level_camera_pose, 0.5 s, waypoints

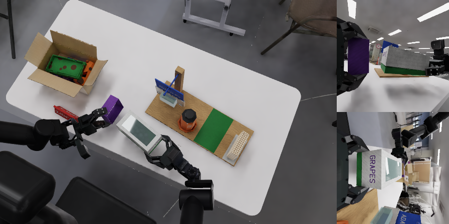R -63 1261 271, -75 27 61, 63 0 77, 81. L -236 1241 388, 91 -7 42, 13 98 -12, 81. Camera 1340, 0 95 31, 100 0 0
R484815318425527561563500577081 L441810347591493542513598488081

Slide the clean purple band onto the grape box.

R484815318425527561563500577041 L444810343591492540512599491076
